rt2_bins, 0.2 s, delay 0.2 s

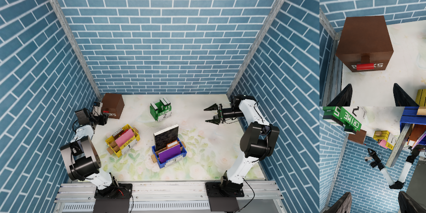R 341 -224 255, 12 93 -35, -94 0 -34, 64. L 424 428 155, 84 -15 -52, -18 -98 0, 60. Camera -130 60 895, 65 -1 -76, -1 -100 1

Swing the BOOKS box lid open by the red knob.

0 128 128 128 128 128 128 77 128 129 127 128 128 129 88
